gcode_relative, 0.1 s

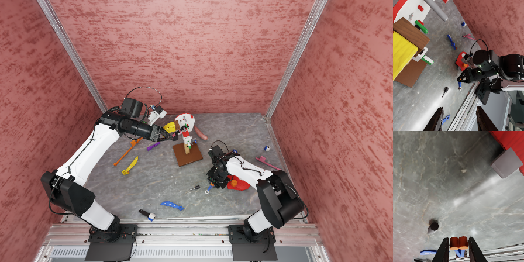R 212 -143 60, -3 25 -97, -64 -75 -17, 19. L 317 66 310, 11 -80 -58, -55 -54 64, 37. Camera -124 -60 889, 64 0 -77, 0 -100 0

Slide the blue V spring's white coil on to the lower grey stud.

T1 G91 G1 X4.6 Y2.4 Z5.2 A0.8 B-2.0 C-0.1 S0.0
T2 G91 G1 X0.0 Y0.0 Z0.0 A0.0 B0.0 C0.0 S35.8
